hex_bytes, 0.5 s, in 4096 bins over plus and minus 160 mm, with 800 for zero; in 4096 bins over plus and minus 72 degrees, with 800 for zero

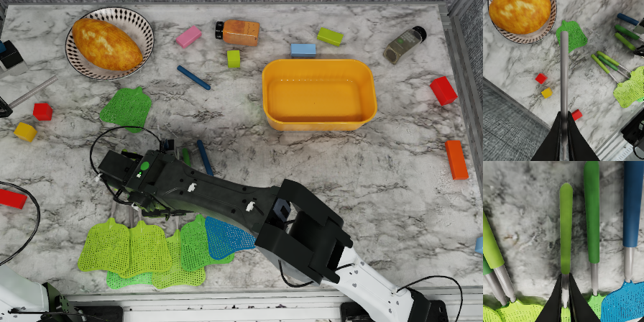R -122 836 228, 3 99 15, 100 -4 8, 9. L -412 657 349, 26 94 21, 65 -1 -76, 8. Camera 850, 2 93 36, 100 -2 0

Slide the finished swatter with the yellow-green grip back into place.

8107A384C80080481CFFF800800800800800800FFF
